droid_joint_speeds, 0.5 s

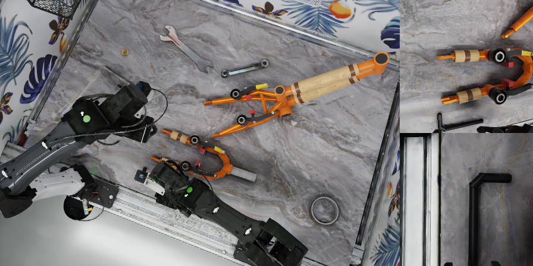R joints 74 95 58 -28 -8 -14, 82 69 64, -2 45 -89, 100 1 -2, 31. L joints -32 68 71 -70 7 -34, 209 152 214, 27 -31 -91, -4 -95 31, 40. Camera 15 -73 1181, 23 8 -97, 35 -94 0

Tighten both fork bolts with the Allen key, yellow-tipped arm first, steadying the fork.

[0.00, 0.00, 0.00, 0.00, -0.01, 0.00, 0.68, -0.29, 0.09, 0.16, -0.07, -0.28, -0.93, 0.57]
